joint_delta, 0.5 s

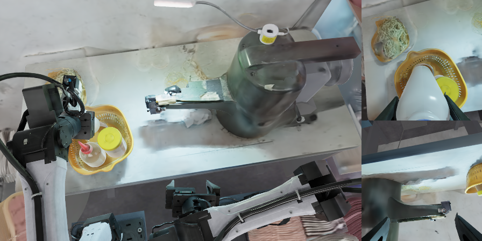R joints 99 77 60 -85 42 -66, 85 -33 165, 68 -5 -73, 15 99 8, 86. L joints 4 67 70 -60 4 16, 293 232 231, 56 -2 -83, -18 -98 -10, 56. Camera -18 17 874, 38 -7 -92, -16 -99 1

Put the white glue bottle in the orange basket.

R500500500500500500499 L512496469536507477460
